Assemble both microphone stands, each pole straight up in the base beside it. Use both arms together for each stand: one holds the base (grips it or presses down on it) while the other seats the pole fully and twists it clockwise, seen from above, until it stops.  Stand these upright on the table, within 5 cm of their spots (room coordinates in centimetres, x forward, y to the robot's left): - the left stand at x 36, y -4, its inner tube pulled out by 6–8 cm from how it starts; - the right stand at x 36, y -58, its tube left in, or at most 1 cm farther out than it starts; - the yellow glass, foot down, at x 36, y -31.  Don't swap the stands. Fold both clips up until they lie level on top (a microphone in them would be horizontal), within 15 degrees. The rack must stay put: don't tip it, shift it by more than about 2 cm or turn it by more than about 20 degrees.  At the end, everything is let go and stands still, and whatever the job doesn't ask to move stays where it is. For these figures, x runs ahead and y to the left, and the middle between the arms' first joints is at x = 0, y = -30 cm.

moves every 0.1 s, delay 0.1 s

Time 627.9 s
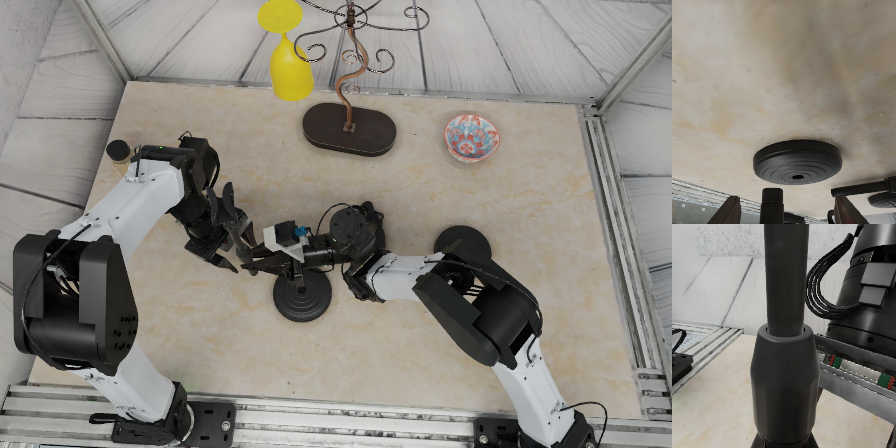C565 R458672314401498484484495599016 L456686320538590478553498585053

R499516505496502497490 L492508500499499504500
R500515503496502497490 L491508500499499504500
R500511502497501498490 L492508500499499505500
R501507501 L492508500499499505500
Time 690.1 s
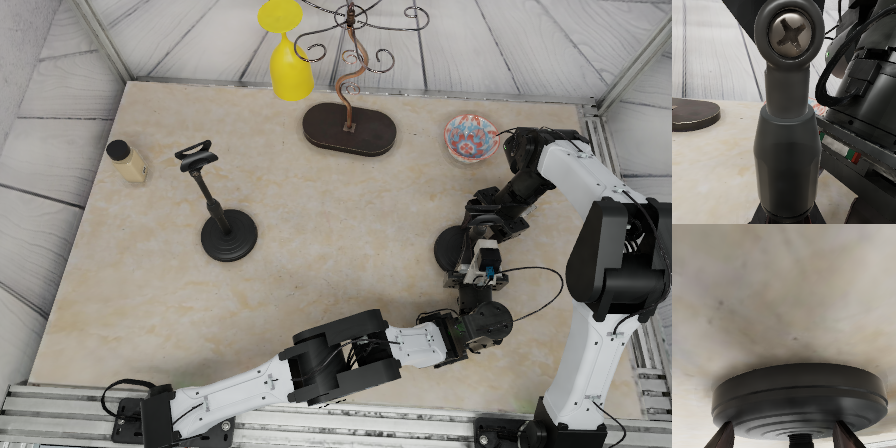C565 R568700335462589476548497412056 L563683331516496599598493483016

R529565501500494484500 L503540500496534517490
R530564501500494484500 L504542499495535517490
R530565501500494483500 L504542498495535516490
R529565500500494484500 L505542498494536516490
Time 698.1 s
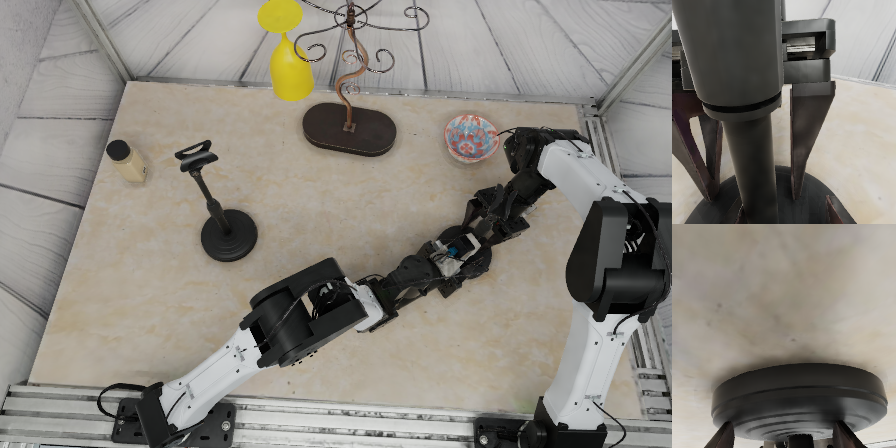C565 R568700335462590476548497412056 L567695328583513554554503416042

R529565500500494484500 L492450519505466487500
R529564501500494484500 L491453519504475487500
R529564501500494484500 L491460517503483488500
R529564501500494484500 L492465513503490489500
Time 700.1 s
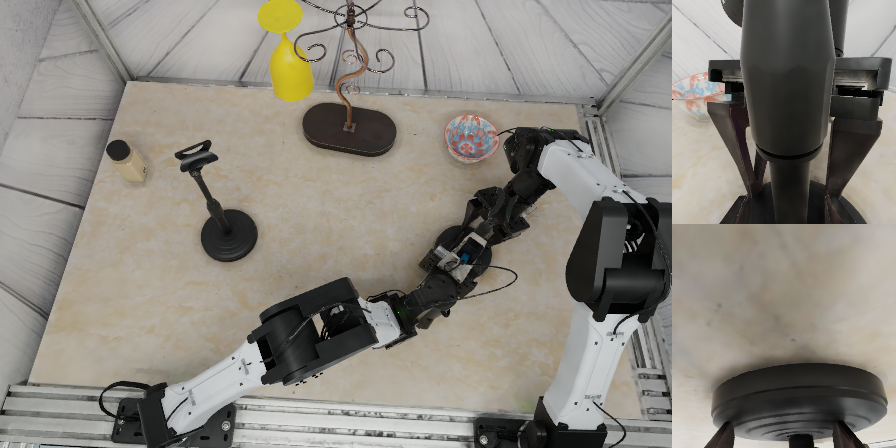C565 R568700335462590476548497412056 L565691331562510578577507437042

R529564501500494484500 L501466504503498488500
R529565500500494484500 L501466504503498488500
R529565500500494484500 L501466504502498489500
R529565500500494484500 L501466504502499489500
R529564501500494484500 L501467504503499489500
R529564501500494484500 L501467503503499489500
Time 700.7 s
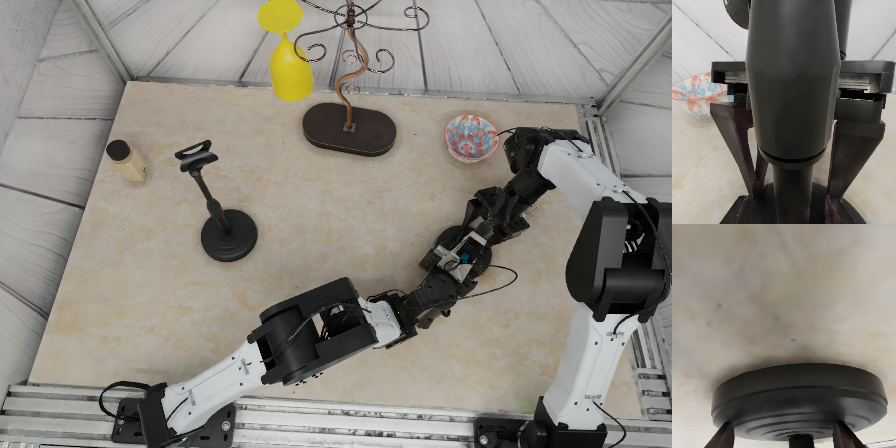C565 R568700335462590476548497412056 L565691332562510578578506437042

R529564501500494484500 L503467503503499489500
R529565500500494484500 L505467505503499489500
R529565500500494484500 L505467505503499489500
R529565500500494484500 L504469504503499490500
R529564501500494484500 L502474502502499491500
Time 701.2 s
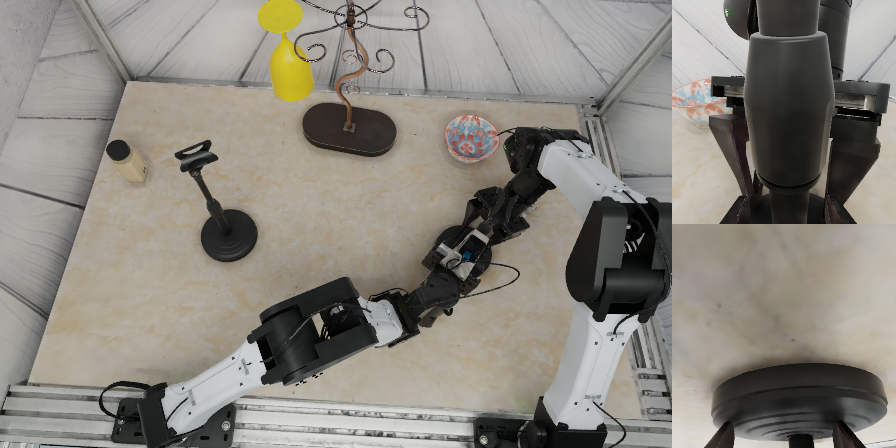C565 R568700335462590476548497412056 L566689332562508578578505437042

R529564501500494484500 L502474502502499491500
R529564501500494484500 L501474503502499491500
R529565500500494484500 L501474503502499491500
R529565500500494484500 L501474503502499491500
R529565500500494484500 L501474502502499491500
R529564501500494484500 L501474502502499491500
R529564501500494484500 L501475502502499491500
R529564501500494484500 L501475503502499492500
R529565500500494484500 L501475502502499492500
R529565500500494484500 L502475502502499492500
R529565500500494484500 L502475502502499492500
R529564501500494484500 L501475503502499492500
R529564501500494484500 L501475503502499492500
R529564501500494484500 L501475502502499492500
R529565500500494484500 L502475502502499492500
R529565500500494484500 L502475502502499492500
R529565500500494484500 L501475503502499492500
R529564501500494484500 L501475503502499492500
R529564501500494484500 L501475502502499492500
R529564501500494484500 L502475502502499492500
R529565500500494484500 L502475502503499492500
R529565500500494484500 L501475502503499492500
R529565500500494484500 L501475503503499492500
R529564501500494484500 L501475502503499492500
R529564501500494484500 L501475502503499492500
R529564501500494484500 L502475502503499492500
R529565500500494484500 L501475503503499492500
R529565500500494484500 L501475503503499492460
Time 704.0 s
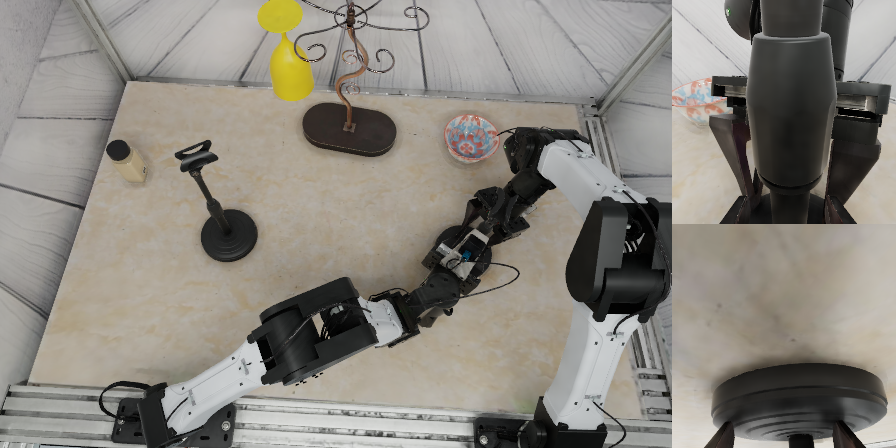C565 R568700335462590476548497412056 L566689332562508578578505437042

R529565500500494484500 L501475502503499492460
R529564501500494484500 L501475502502499492480
R529564501500494484500 L501476502503499492485
R529564501500494484500 L501476502503499492485
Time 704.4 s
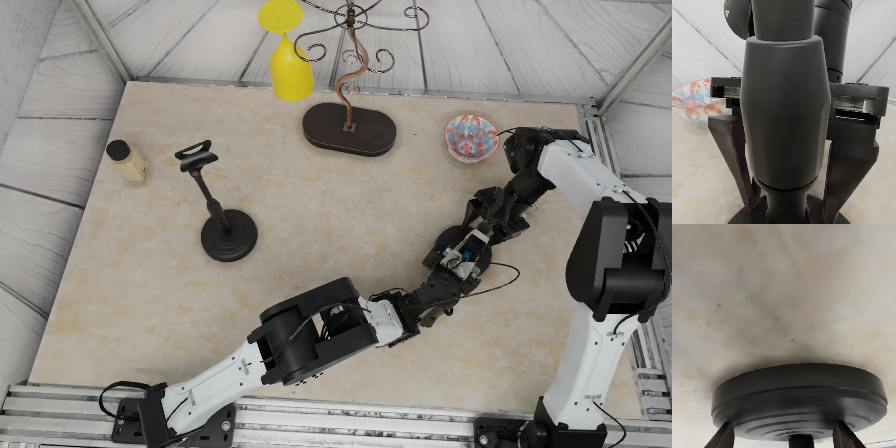C565 R568700335462590476548497412056 L566689332562508578578504437016

R529565500500494484500 L501476502503499492485
R529565500500494484500 L497490501502502495490
R529565500500494484500 L494504501501505498490
R529564501500494484500 L490522498499510501490
R529564501500494484500 L487539497498514504490
R529564501500494484500 L488538496497519505490
R529565500500494484500 L490538496495523507490
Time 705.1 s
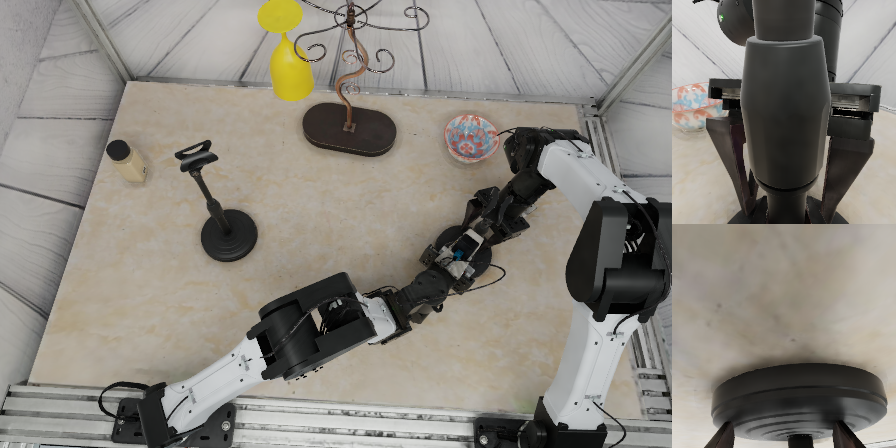C565 R568700335462590476547497412056 L565689332571502570570501429016

R529565501500494484500 L500500500500500500490
R528564502501493485500 L500500500500500500490
R528564502501493485500 L499501501500497501490
R528564502501493485500 L497502504
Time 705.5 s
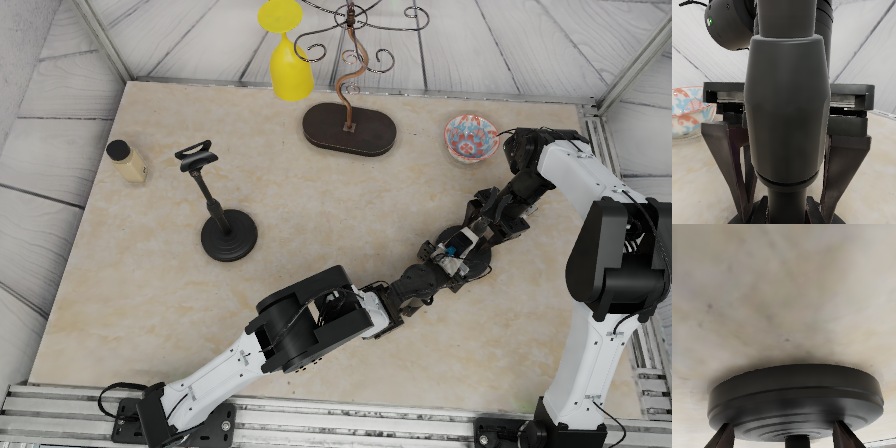C565 R568700335463589476547496412056 L565689332575501566566499425016

R528564502501493485500 L499502501
R528564502501493485500 L498508501499505502490
R528564502501493485500 L497514501498510504490
R528564502501493485500 L496520500497514506490
R528564502501493485500 L495527500496518508490
R528564502501493485500 L495527500496514508490
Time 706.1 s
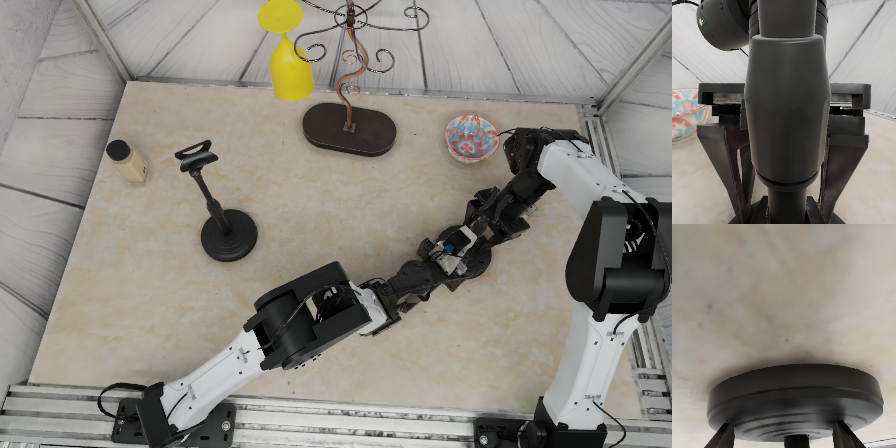C565 R568700335463590476547496412056 L566689332581501558558499419016

R528564502501493485500 L495526499496509508490
R528564502501493485500 L494526500496505508490
R528564502501493485500 L494526500496503508490
R528564502501493485500 L494526500496503509490
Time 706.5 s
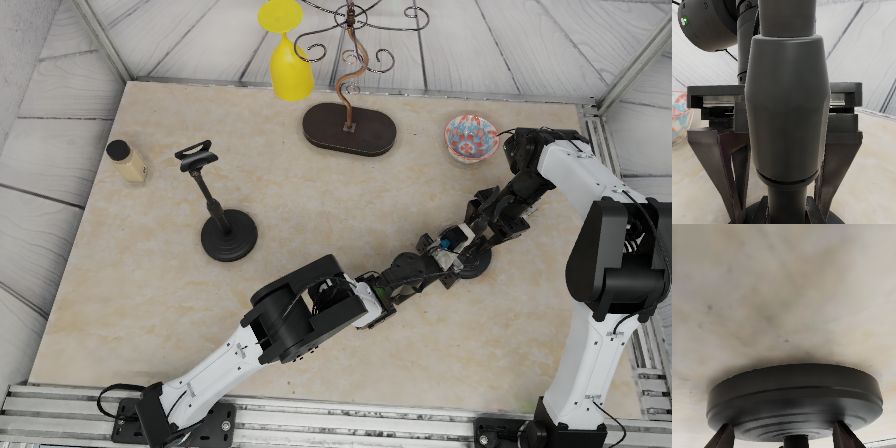C565 R568700335463590476547496412056 L566689332584501553553499416016

R528564502501493485500 L494526500496502508490
R528564502501493485500 L494526500496502508490
R528564502501493485500 L494526500496502508490
R528564502501493485500 L494526500496507509490
R528564502501493485500 L494526500495512509490
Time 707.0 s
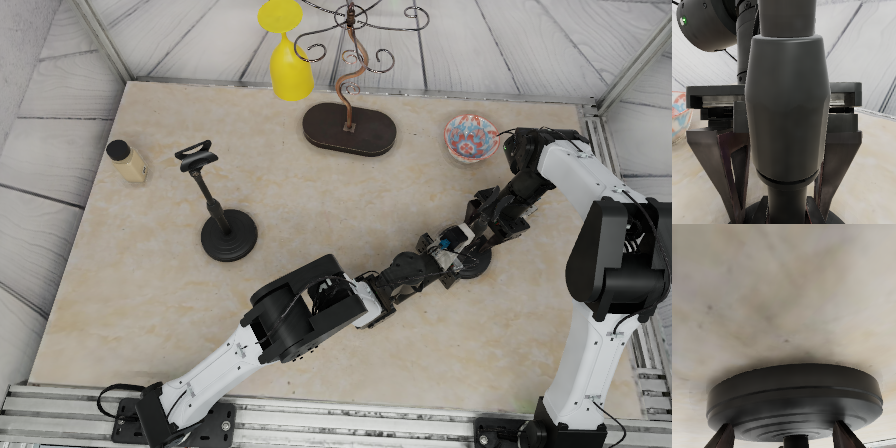C565 R568700335463590476547496412056 L566689332585501553553499415016

R528564502501493485500 L495526500495516509490
R528564502501493485500 L495526500494518510490
R528564502501493485500 L495526500494513510490
R528564502501493485500 L494526500495509510490
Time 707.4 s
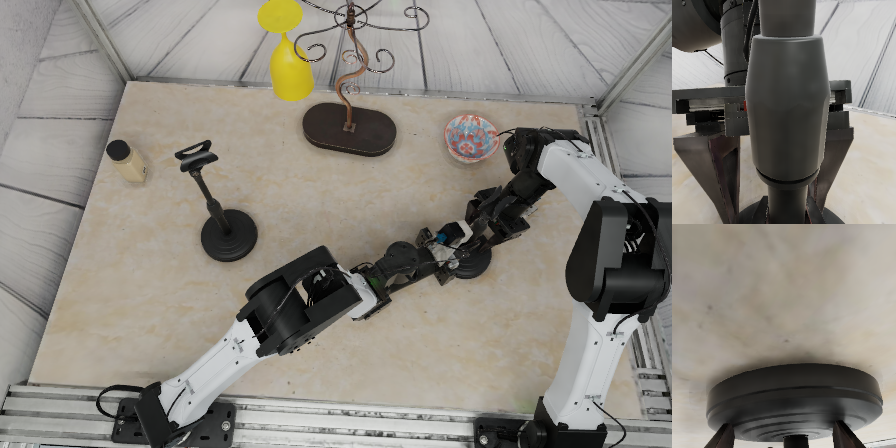C565 R568700335463590476547496412056 L566689332592502539539498408016

R528564502501493485500 L494526500495504509490
R528564502501493485500 L494526501495502509490
R528564502501493485500 L494526501496501509490
R528564502501493485500 L494526501495501509490
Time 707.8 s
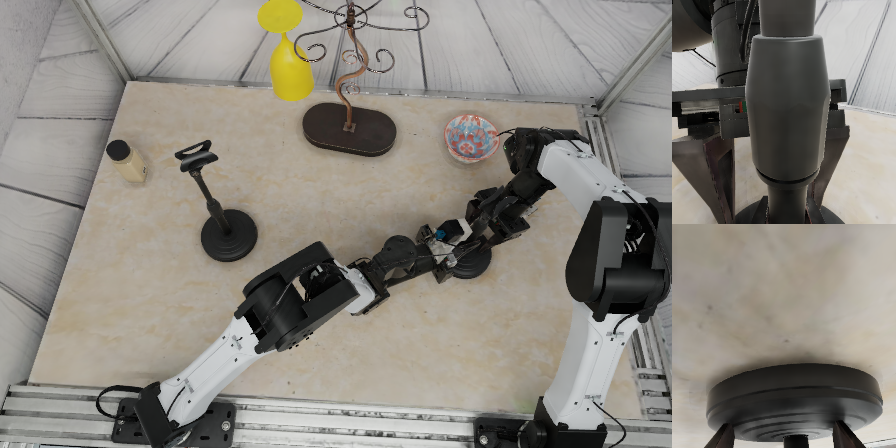C565 R568700335463590476547496412056 L566689332593502537537498407016

R528564502501493485500 L494526502496501509490
R528564502501493485500 L494526501496501509490
R528564502501493485500 L494522502496505508490
R528564502501493485500 L495518502497509508490
R528564502501493485500 L496515501497514507490
R528564502501493485500 L496513501498516507490
R528564502501493485500 L496513501498517506490
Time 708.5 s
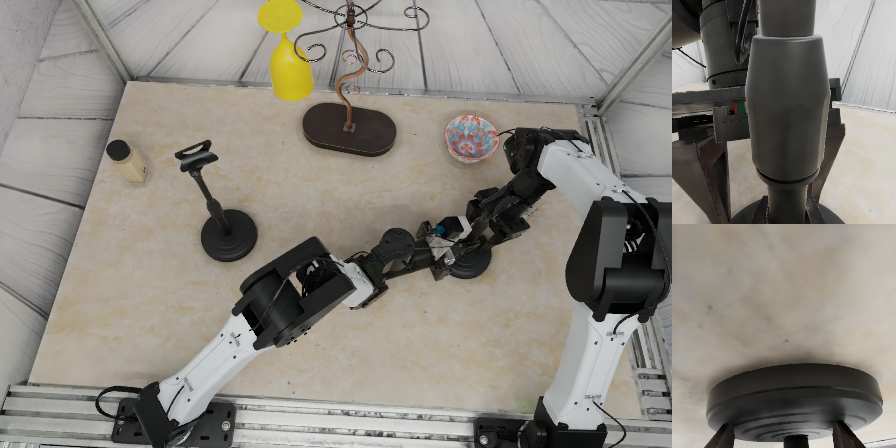C565 R568700335463590476547496412056 L567689332596504528528498404016

R528564502501493485500 L495512500498516505490
R528564502501493485500 L495512500498511504490
R528564502501493485500 L495512501499507504490
R528564502501493485500 L494512502499503504490
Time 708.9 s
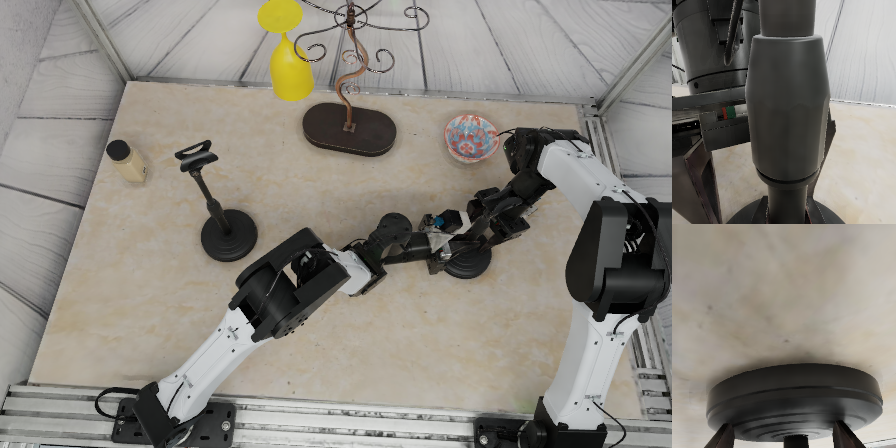C565 R568700335463590476547496412056 L567689332599505514514498401016

R528564502501493485500 L494512503498502503490
R528564502501493485500 L494512503498501503490
R528564502501493485500 L494512503498501503490
R528564502501493485500 L494512503498500503490
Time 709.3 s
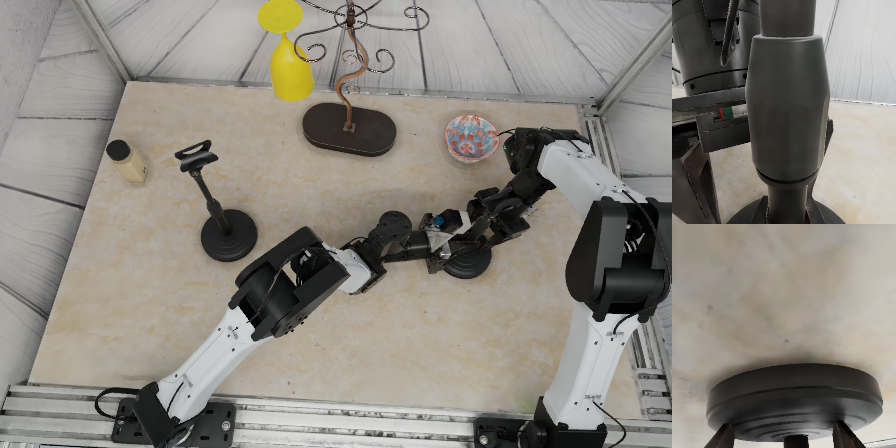C565 R568700335463590476547496412056 L567689331599505513513498401016

R528564502501493485500 L494512503498500503490
R528564502501493485500 L494512503498500503490
R528564502501493485500 L494512503498500503490
R528564502501493485500 L494512503498500503490
R528564502501493485500 L494512503498500503490
R528564502501493485500 L495512503498500503490
R528564502501493485500 L495511502498505503490
R528564502501493485500 L495511502498510503490
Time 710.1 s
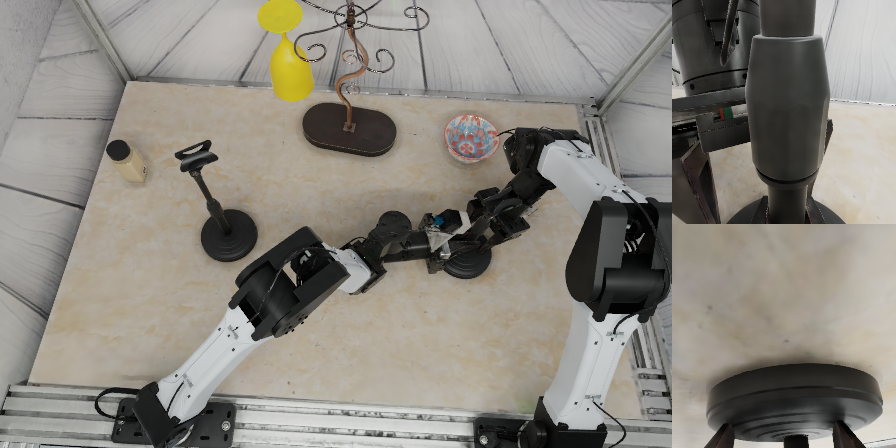C565 R568700335463590476547496412056 L567689331599505511511498401016

R528564502501493485500 L495511502497515503490
R528564502501493485500 L495510502497517503490
R528564502501493485500 L495510501497517504490
R528564502501493485500 L500500500500500500490
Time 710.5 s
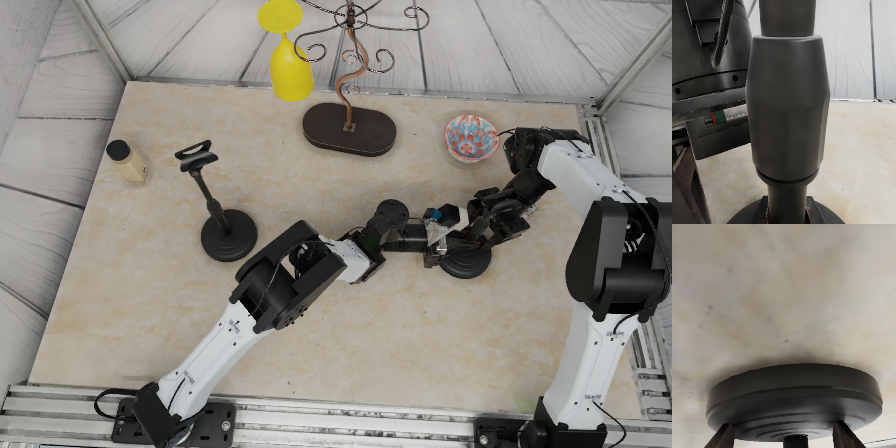C565 R568700335463590476547496412056 L567689331600504495495498400016

R528564502501493485500 L500500500500500500490
R527564501501493485500
R527564501501494485500
R527564501501494485500
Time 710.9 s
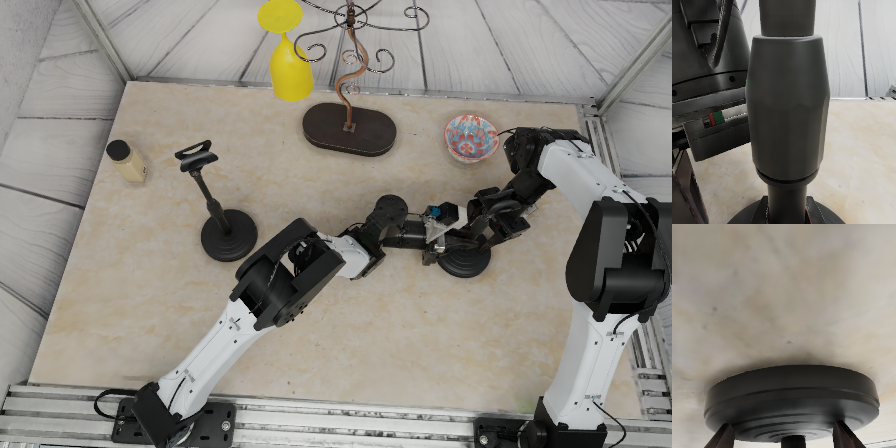C565 R568700335463590476548496412056 L567689331600503494494499400016

R528563503501494485500 L499503501498504502490
R528563503501494485500 L498505501498510503490
R528564502501494485500 L497507501497515504490
R527564501500494485500 L496509500497519505490
R528568501500493484500 L497509497497514504490
R527565498499494485500 L499508495498509504490
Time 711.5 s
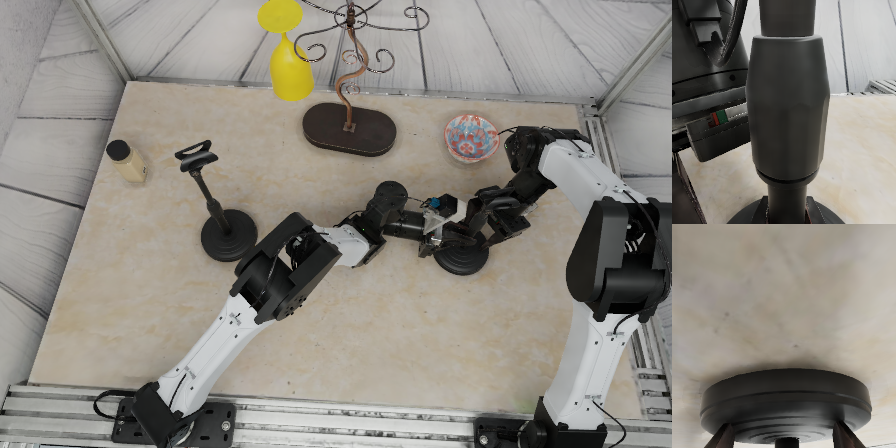C565 R569700336463590478548498413056 L566689333598505480480498402016

R525564496498495485500 L500508495498504504490
R525563496497496485500 L501508495497503504490
R525563497498496485500 L500508495497502503490
R525563497498496485500 L501508495497502503490
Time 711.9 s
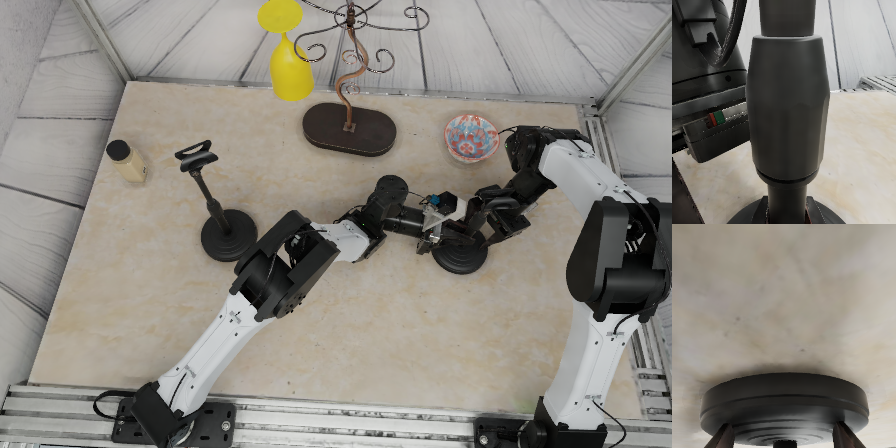C565 R569700337463590478549499413056 L566689333597505477477498403016

R525563496497496485500 L501508495497502503490
R525562497498496485500 L500508495497502503490
R525562497498496485500 L500508496497502503490
R525563496498495485500 L501508495497502503490
R525562497498496485500 L500508495497502503490
R525563497498496485500 L500508495497502503490
R525562497498496485500 L501508495497502503490
R525562497498495485500 L500508495497502503490
R525562497498496485500 L500508495497502503490
R525562497498496485500 L500508495497502503490
R525562497498496485500 L500508495497502503490
R525562497498496485500 L501508495497502503490
R525562497498496485500 L500508496497502503490
R525562497498496485500 L499507497497505503490
R525562497498495485500 L497507498497509502490
R525562497498495485500 L496507499498512502490
R525562496497496485500 L495507500497512501490
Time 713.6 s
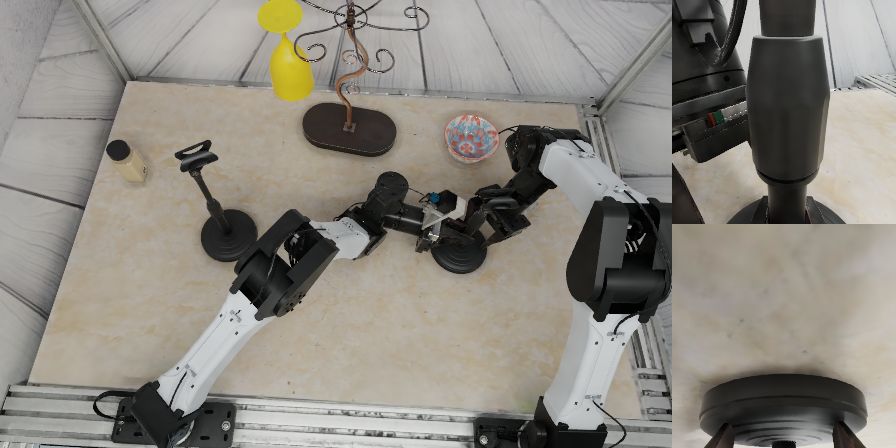C565 R569700337463591479549500413056 L565689333596505473473499404016

R526566494496496484500 L497507498498509502490
R525564493496496485500 L498507497498505502490
R524563492495496485500 L499507497498502502490
R524562492496496485500 L499507497498502502490
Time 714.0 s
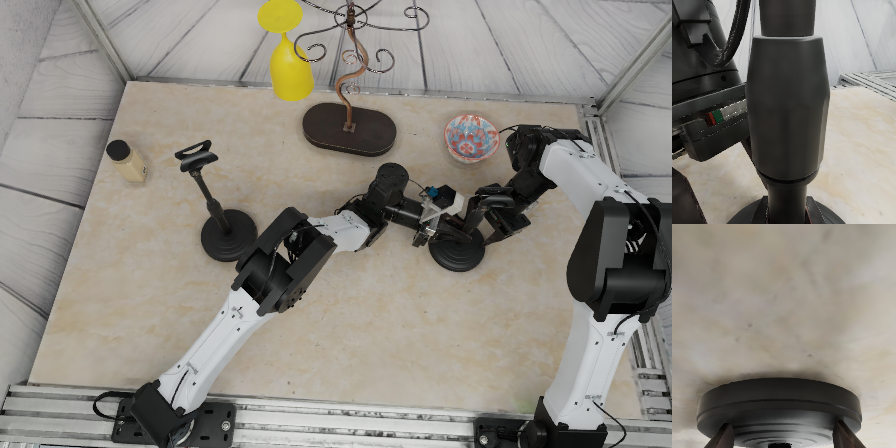C565 R569701338463591480549501413056 L565689334594505466466498406016

R524562492495496485500 L499507497498502502490
R524562493496496485500 L499507497498502502490
R524562493496496485500 L499507497498502502490
R524562492495496485500 L499507497498502502490
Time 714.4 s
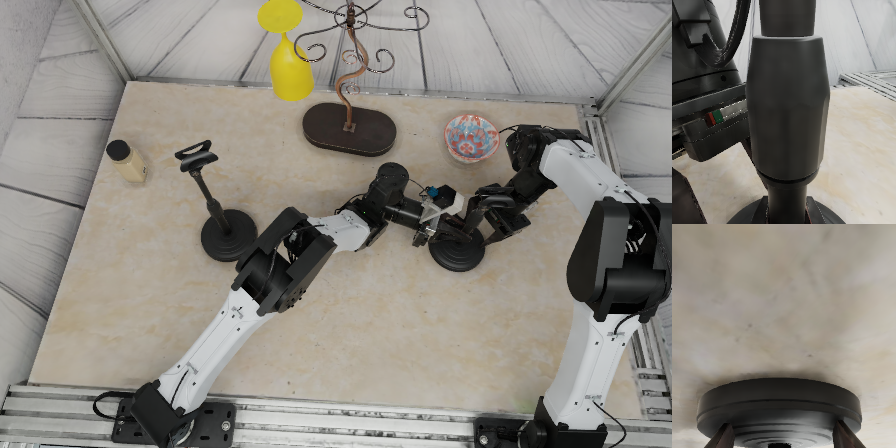C565 R569701338463591480549501413056 L565689334594505465465498406016

R524562493496496485500 L499507497498501501490
R524562493496496485500 L499507497498501501490
R524562492495496485500 L499507497498501501490
R524562493496496485500 L499507497498501501490
R524562493496496485500 L499507497498501501490
R524562492495496485500 L499507497498501501490
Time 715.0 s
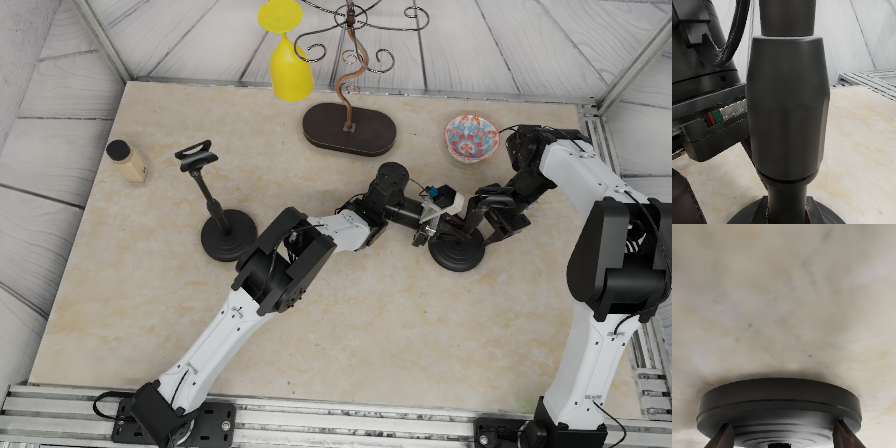C565 R569701338463591480549501413056 L565689334594505465465498406016

R524562493496496485500 L499506497498501502490
R524562493495496485500 L499507497498501502490
R520547495496497488500 L500496499498501497490
R515532498498497492500 L501485500499501492490
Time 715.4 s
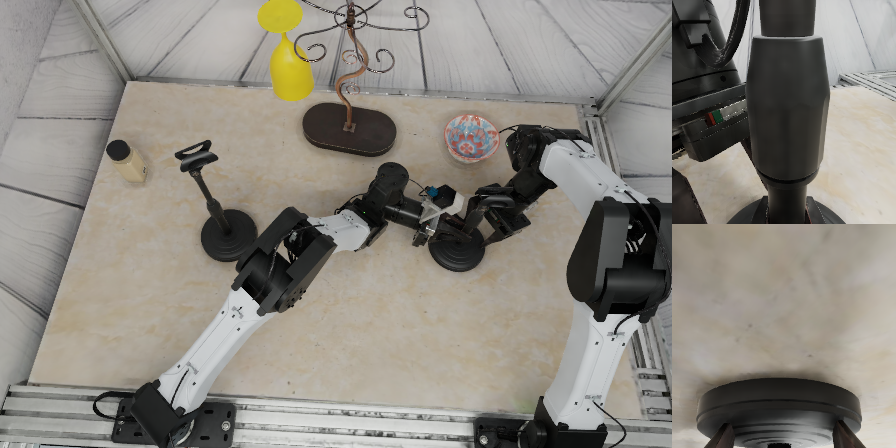C565 R569701338463591480549501413056 L565689334594505465465498406016

R512510502498498496500 L501485500499501492490
R509487506499499500500 L501485500500500494490
R514474510 L501486500501500495490
R517462509 L502487499502500496490
